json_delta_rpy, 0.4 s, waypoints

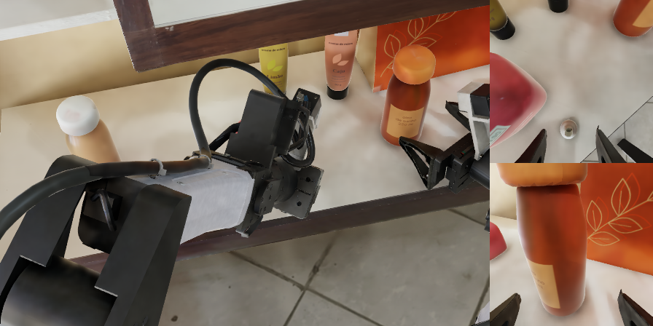R 365 -288 43, 89 43 -13, 43 -90 -4, 91. L 335 -85 39, 45 -41 -79, -66 -75 2, 46. Camera -114 33 759, 56 -7 -82, -22 -97 -7

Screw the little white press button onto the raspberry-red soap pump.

{"right": {"position": {"x": -30.6, "y": -6.5, "z": 13.2}, "rotation": {"roll": -1.7, "pitch": -0.6, "yaw": 1.7}, "grip": 1.00}, "left": {"position": {"x": 0.0, "y": 4.7, "z": -18.8}, "rotation": {"roll": 1.0, "pitch": -0.1, "yaw": 0.0}}}
